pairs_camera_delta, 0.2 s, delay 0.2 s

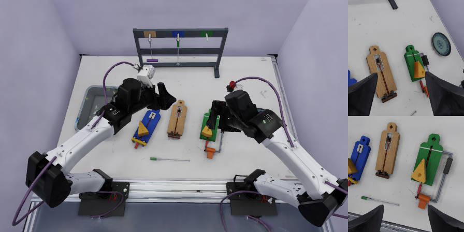R 162 26 832, -27 -15 95, 95 10 29, 70. L -33 -73 855, 63 -43 64, 76 18 -63, 74. Camera 966, -1 -46 -89

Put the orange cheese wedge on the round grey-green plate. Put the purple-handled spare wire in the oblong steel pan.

R: position x=-9 y=+13 z=+59 rotation rx=-0.1 ry=+10.3 rz=-8.6 grip=-1 | L: position x=-21 y=-47 z=+47 rotation rx=+13.4 ry=-8.7 rz=-7.7 grip=+1
